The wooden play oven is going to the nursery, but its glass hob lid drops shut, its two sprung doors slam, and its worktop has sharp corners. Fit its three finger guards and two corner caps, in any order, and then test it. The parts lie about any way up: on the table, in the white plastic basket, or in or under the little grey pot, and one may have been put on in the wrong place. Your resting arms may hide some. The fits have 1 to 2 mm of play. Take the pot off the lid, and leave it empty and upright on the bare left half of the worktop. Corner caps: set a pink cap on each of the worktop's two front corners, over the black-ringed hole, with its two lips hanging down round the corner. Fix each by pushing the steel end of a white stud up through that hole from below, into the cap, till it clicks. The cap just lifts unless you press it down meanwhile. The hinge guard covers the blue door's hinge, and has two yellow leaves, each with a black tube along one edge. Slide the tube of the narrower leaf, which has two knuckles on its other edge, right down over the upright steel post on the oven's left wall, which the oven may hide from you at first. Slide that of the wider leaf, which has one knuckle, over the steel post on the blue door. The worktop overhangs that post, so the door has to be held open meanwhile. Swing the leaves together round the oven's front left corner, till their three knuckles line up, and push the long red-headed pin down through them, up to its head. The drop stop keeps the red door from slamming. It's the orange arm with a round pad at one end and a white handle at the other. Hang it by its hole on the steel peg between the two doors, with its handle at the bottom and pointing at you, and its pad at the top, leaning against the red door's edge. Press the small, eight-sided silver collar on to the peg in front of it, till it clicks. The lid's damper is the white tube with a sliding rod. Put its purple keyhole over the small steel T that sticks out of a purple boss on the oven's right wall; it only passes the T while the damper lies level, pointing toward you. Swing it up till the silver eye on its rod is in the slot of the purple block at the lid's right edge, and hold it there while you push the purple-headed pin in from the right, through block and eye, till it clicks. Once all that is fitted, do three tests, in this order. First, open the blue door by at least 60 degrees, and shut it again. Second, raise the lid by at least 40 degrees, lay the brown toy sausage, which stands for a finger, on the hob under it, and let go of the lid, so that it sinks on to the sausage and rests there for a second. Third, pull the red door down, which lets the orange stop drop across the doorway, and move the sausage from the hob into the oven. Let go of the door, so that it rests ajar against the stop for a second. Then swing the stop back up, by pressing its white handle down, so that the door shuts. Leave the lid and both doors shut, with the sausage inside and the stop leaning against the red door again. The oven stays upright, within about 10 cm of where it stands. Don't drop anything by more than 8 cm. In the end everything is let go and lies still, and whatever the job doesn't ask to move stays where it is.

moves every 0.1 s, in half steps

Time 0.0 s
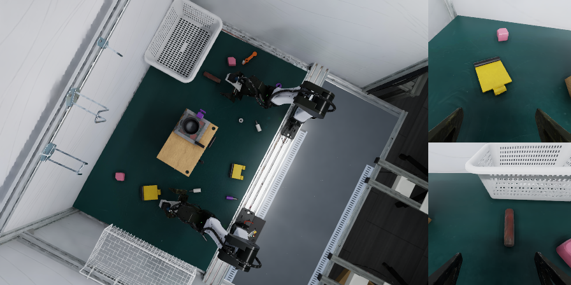C588 R513829335417547530538507592092 L442830199420552531534496594092

L475514506496494490468
L452528512493486482468
L409532531490480476482
L382528544488478475500
L374524550488478475500
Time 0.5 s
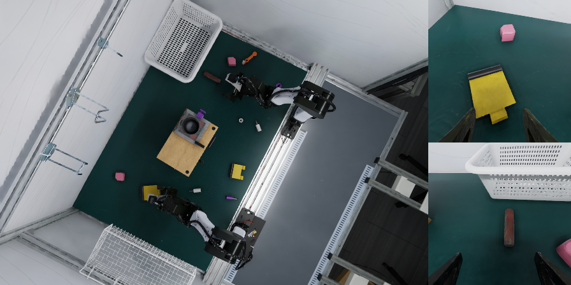C588 R513829335417547530538507592092 L430834203424560524528497596061

L379526547488478475500
L393528541487478473500
L402532538487478473500
L410530535487480476500
L416528533488482478500
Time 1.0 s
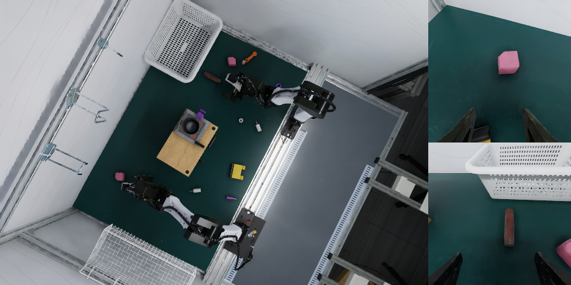C588 R513829335417547530538507592092 L403835215428568513517499599061

L428524528490484482500
L435518527491488486500
L455512521494490492500
L464506518497494497500
L483508509497494497500
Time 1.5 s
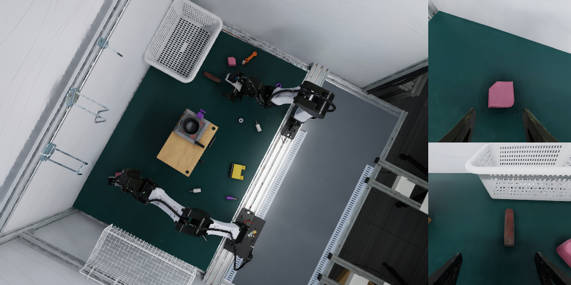C588 R513829335417547530538507592092 L388835221430571508511500599061

L492508506
L497510503
L497508503
L496508504
L497506503
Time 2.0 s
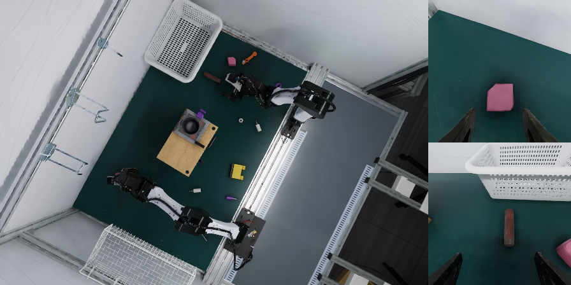C588 R513829335417547530538507592092 L388836222431572506509501600061

L499504501
hold
hold
hold
hold
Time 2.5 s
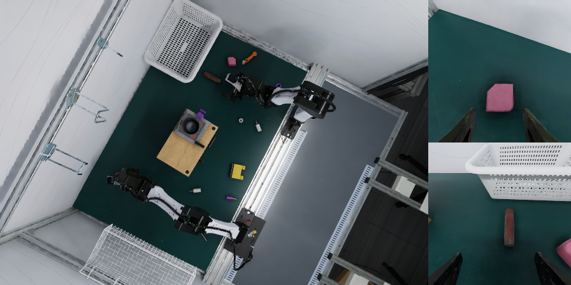C588 R513829335417547530538507592092 L388836222431572505509501600061

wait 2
L482520502500502500500
L462538505499504499500
L466536503
L484528499497504497500
L501510493
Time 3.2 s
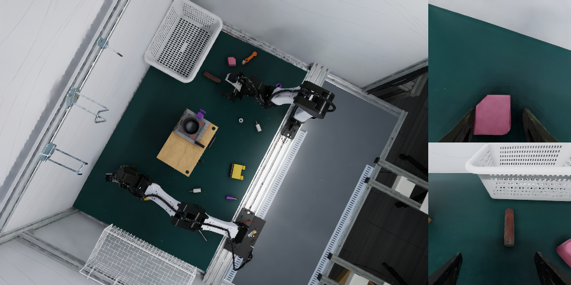C588 R513829335417547530538507592092 L384842224431572505509502600061

L497494494
L497492494
L497492494
L497492494
L497492494
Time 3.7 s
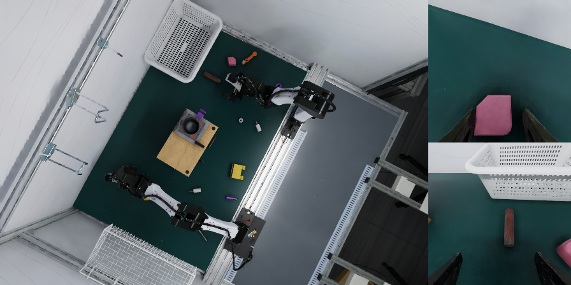C588 R513829335417547530538507592092 L383842224431573505510502599061

L499492496
L499492499
L501492501501500501460
L501492501501500501460
L501492501501498501460
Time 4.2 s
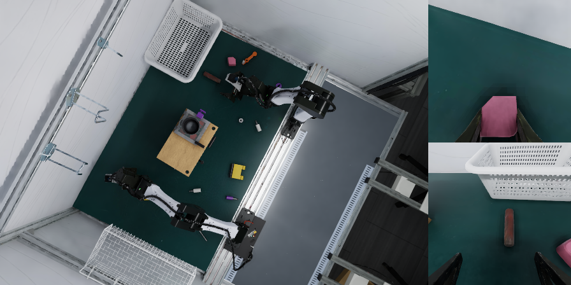C588 R513829335417547530538507592092 L383842223432573506511502599039

L500492500501498501462
L501492501501498501462
L501492501501498501462
L500468500
L501446501
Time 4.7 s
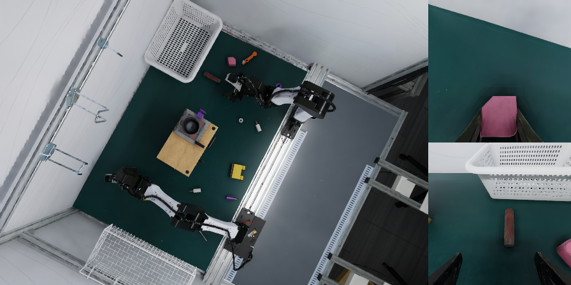C588 R513829335417547530538507592092 L384842223432573506511502599039

L500446500
L496450504
L492458506503500506490
L492470506
L493476504
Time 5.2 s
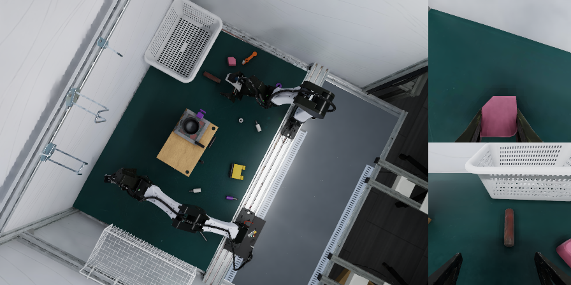C588 R513829335417547530538507592092 L384839223432573505511502599039

L492476506
L492476506
L493480504
L497490503
hold
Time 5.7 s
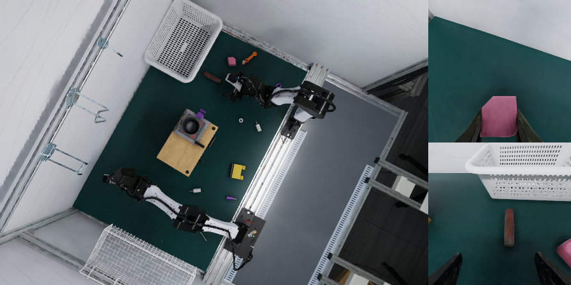C588 R513829335417547530538507592092 L383836223431572506511502599039

hold
hold
L511492500501514501490
L524484501501528504490
L561482486500550500490
L583482469497564500490
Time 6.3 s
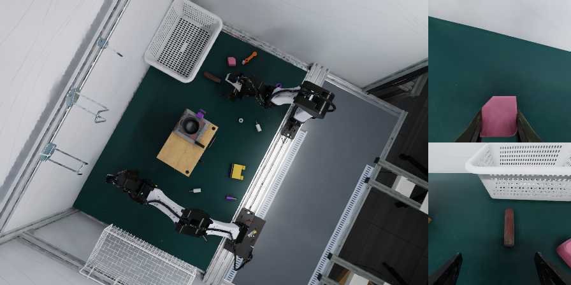C588 R513829335417547530538507592092 L390834222434574515523501597039

L612488444496576496490
L629490436494584494490
L639494434497586494490
L645498437499586496490
L646508438501580501490
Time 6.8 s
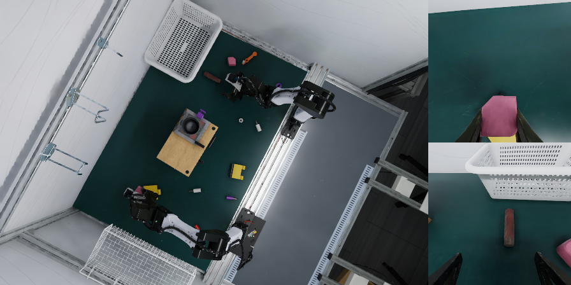C588 R513829335417547530538507592092 L414827204448576538561502580039

L647518437503572503490
L652536438506562506490
L653544442510556510490
L653552439512546511490
L645550440513540513490
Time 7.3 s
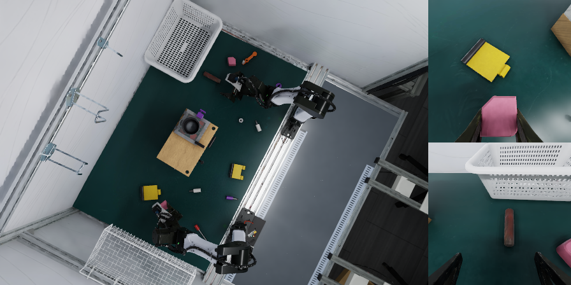C588 R513829335417547530538507592092 L443832187458574552580503561039

L598552459512528511490
L559556479510518507490
L534558502508514500490
L531562511508510491490
L529554514508508489490
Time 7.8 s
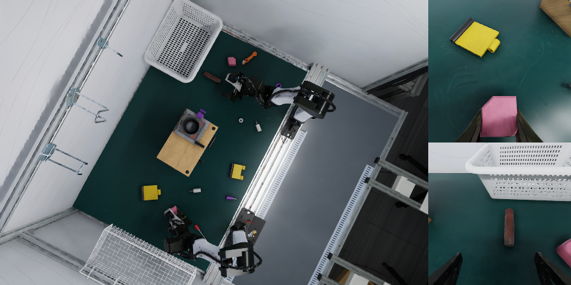C588 R513829335417547530538507592092 L451838181458571556583505556039

L527542512507506490490
L526532511508506491490
L526530511508506491490
L528530511508506489490
L528530511508506489490
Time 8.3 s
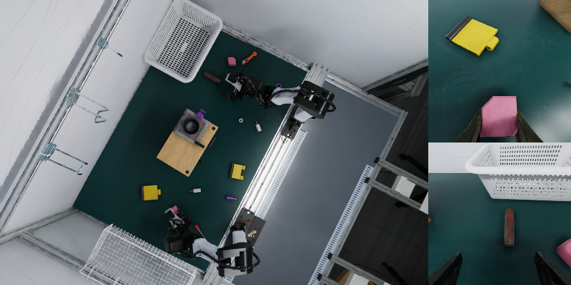C588 R513829335417547530538507592092 L451839181458571556583505556039

L526528508507506490490
L516516507504504493490
L506506503
L504502501
hold
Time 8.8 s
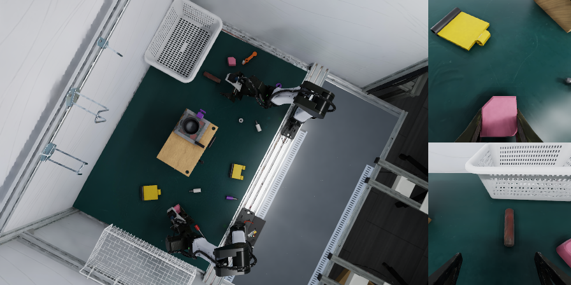C588 R513829335417547530538507592092 L454842182462571559584501553039

hold
hold
L503502500500500497516
L503502500500500497516
L503502500500500497515
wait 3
L524488487500502494500
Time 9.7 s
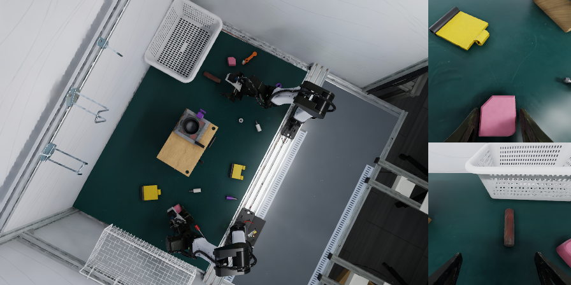C588 R513829335417547530538507592092 L455842182463571560585500553053

L549476475500506489500
L540454458499502496500
L519436452497498506500
L499442469499500513500
L496460487500502511500
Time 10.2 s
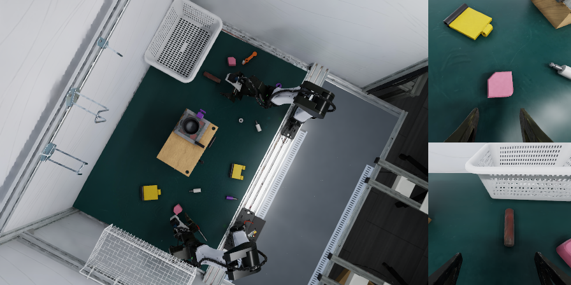C588 R513829335417547530538507592092 L460836175463573558583498555053

L499478501502504507500
L496482501502504507500
L492482500502502507500
L489480500500502508500
L487482499500500508500
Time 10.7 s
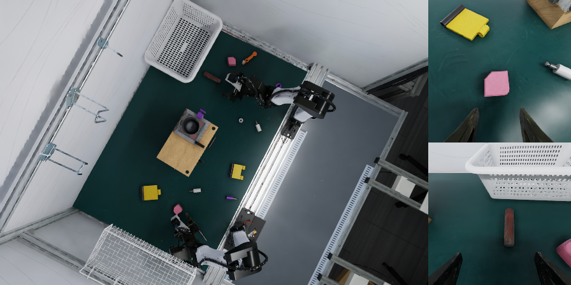C588 R513829335417547530538507592092 L461836175465572559584497554053

L489484500500500508500
L493490499
L494496500
L496498499
L496500499
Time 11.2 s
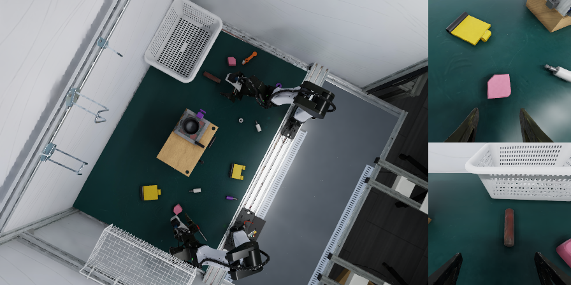C588 R513829335417547530538507592092 L460834175462571560584500554053

hold
hold
hold
hold
hold
L500504494497476483507
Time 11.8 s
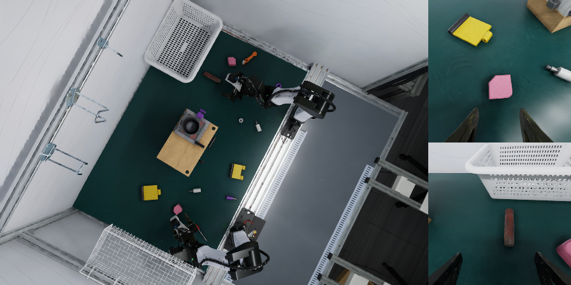C588 R513829335417547530538507592092 L459834175462571559584500554055

L497506489495450468507
L498504490492428456500
L503504494488416449500
L507504496488412446500
L510504493486410445500
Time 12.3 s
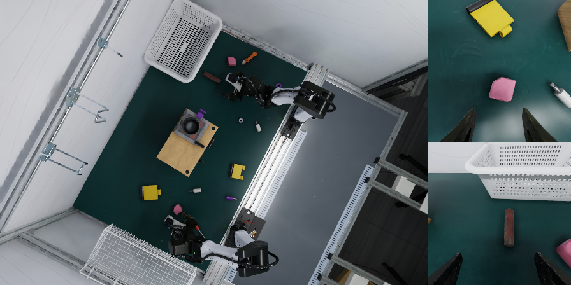C588 R513829335417547530538507592092 L459832176461582542558486580060

L507500490484410448500
L510498490482410449500
L510500490482410452500
L513506487481408451500
L511512488481406454500
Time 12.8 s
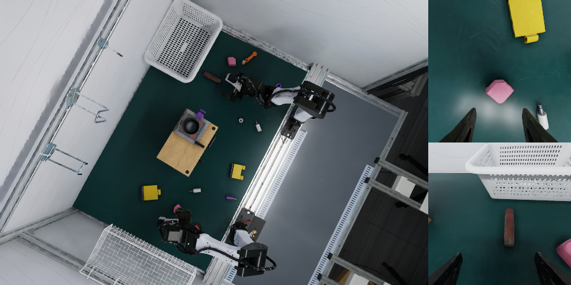C588 R513829335417547530538507592092 L457828179469593521511482598060

L508514489479406458500
L501518490478406471500
L496522490476406479500
L497532492473416491500
L497538492472428498500
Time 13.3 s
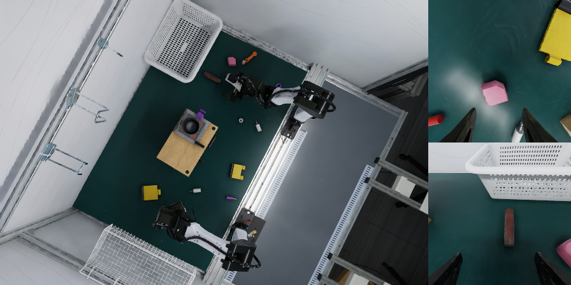C588 R513829335417547530538507592092 L456831183479598501462490592060

L504536490473450499500
L504530490476468499500
L501518487480480500500
L498510484484488502500
L500508483486492500500
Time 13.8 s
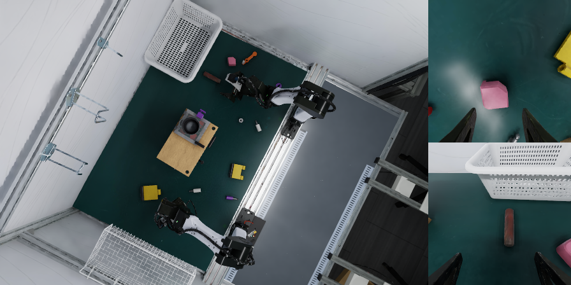C588 R513829335417547530538507592092 L457834184480598493449496586060

L500506483486494500500
L500506483486496500500
L500506483486496500500
L501506487487498499500
L501504490492498500500
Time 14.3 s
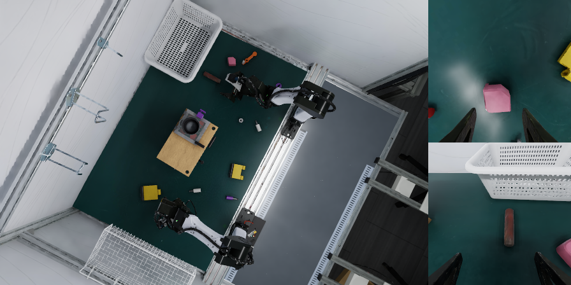C588 R513829335417547530538507592092 L456835183479597489447499585060

L503502494
L501500496
L504502499
L504502499
L504502501
L504502501
L504502501
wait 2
L503508503501490501500
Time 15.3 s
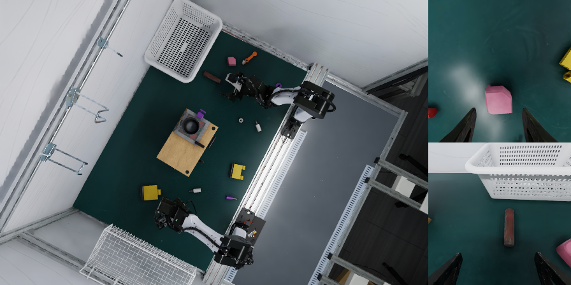C588 R513829335417547530538507592092 L456835182479597487446500584060

L500512506503478503500
L497522503503484503500
L492532500500492503500
L493540493
L493542490499498501500
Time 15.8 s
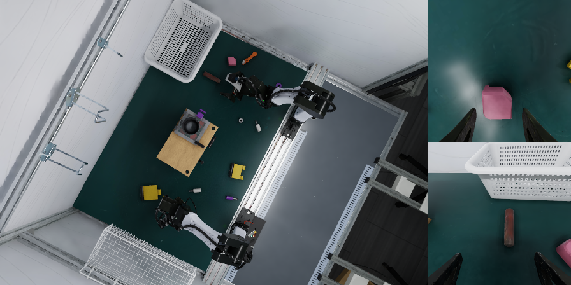C588 R513829335417547530538507592092 L456839183480597486441499581060

L496530490497498500500
L496518493
L496508493
L498506493
L498506493
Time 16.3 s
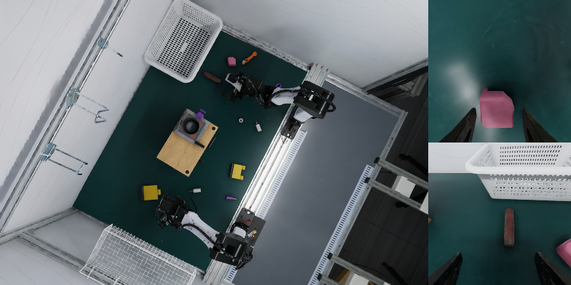C588 R513829335417547530538507592092 L456841183480597486441500581060

L498506493
L498506493
L498506493
L500506494
L500506494
L499504496499498499460
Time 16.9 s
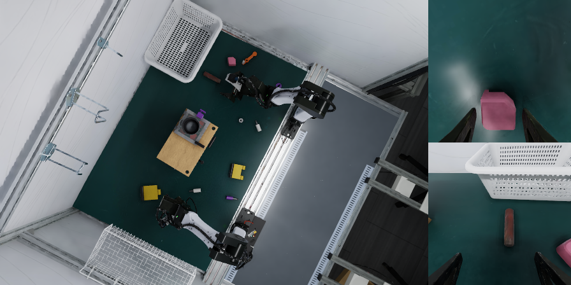C588 R513829335417547530538507592092 L456841183480597485441500581051

L499502496500498497460
L500502497501498499460
L499500499501500499462
L499500501501500499462
L499500501501500499462
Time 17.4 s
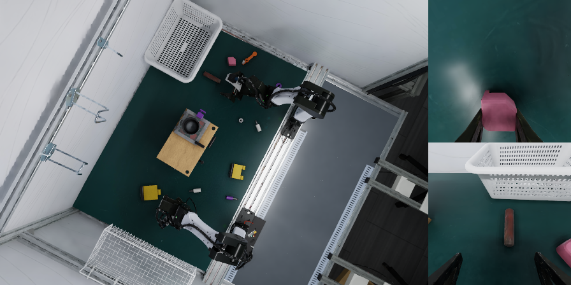C588 R513829335417547530538507592092 L456842182480597485441500580039

L500476503
L500452503
L500454503
L499460504
L503472503
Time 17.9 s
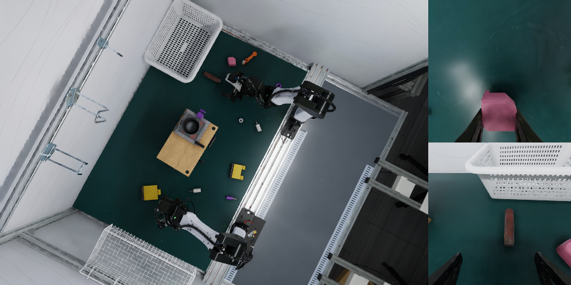C588 R513829335417547530538507592092 L456839182482597484440502580039

L501474504
L497474506503502506490
L496474507504502507490
L493476507504502507490
L494482506503500506490
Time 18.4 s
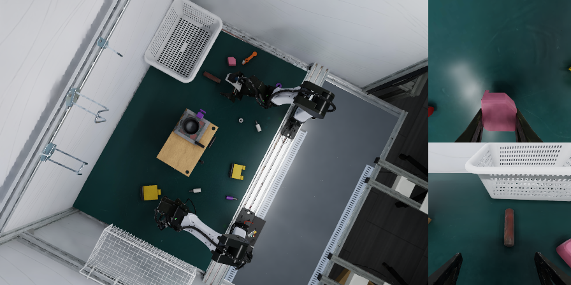C588 R513829335417547530538507592092 L456837182481597484440501580039

L497492506
hold
L503502503
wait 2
L519482512498516493490
L536460523496532487490
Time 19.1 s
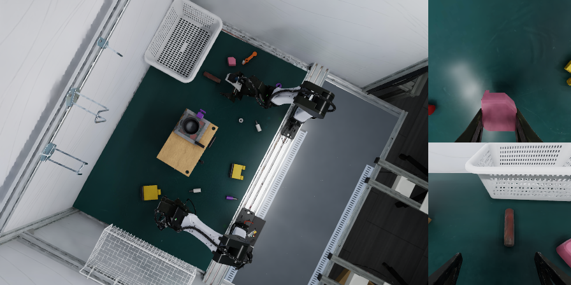C588 R513829335417547530538507592092 L457835182481597485442501582039

L545424546496550487490
L548398563496564487490
L549386570496568490490
L553390568494570489490
L555394564493570487490
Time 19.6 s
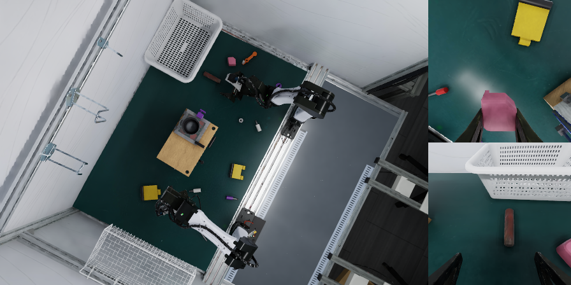C588 R513829335417547530538507592092 L462813198478597494477501597039

L553396563493570487490
L549398567493572490490
L546406573494574492490
L540434583493574493490
L531458591493574496490
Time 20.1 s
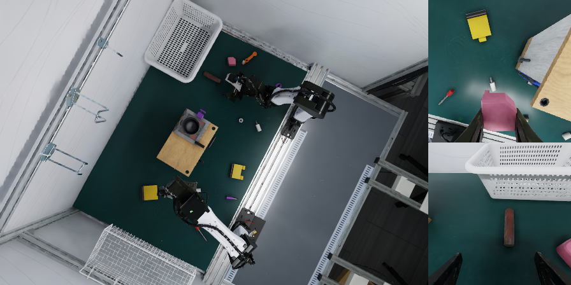C588 R513829335417547530538507592092 L468789215475597506521499598039

L527494587493568499490
L523516580494560500490
L517528558494544497490
L508526547496530499490
L499520533499518499490
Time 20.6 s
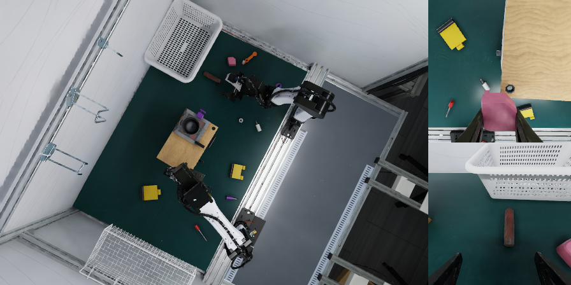C588 R513829335417547530538507592092 L473789225479597510549502587039

L495514526501512501490
L493510521501508501490
L493510519
L493510519
L493510519
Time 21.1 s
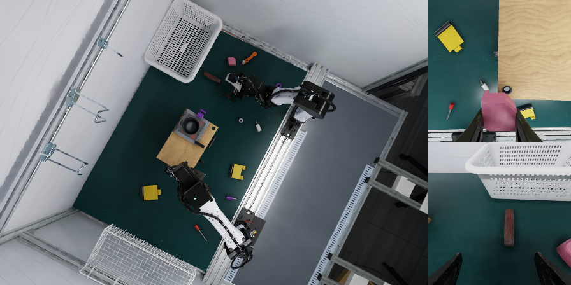C588 R513829335417547530538507592092 L473790226479597511551502586039

L495510517
L496508513
L497502506
hold
hold
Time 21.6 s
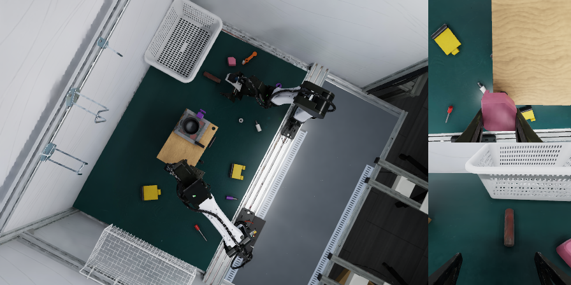C588 R513829335417547530538507592092 L473791228479597511553502585039

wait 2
L500512500503500500490
L499522501504502501490
L497526500
L503514494
L504498490503500500490
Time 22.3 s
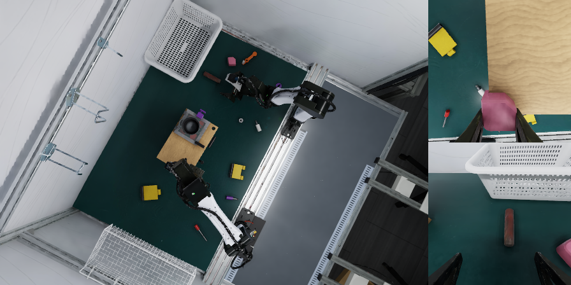C588 R513829335417547530538507592092 L472795229479597512554501584039

L507496487
L507496487
L507496493
L506496497
L504496501
L500496506
L499496504
hold
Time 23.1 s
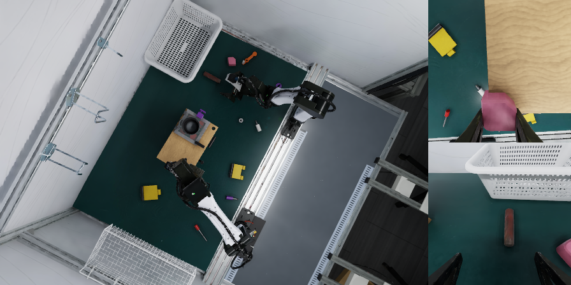C588 R513829335417547530538507592092 L472795229480597512554501584039

L499500504
L499500504
L500502503
L500506500
L500506500
L500506500
L500506500
L500506500
L500504500
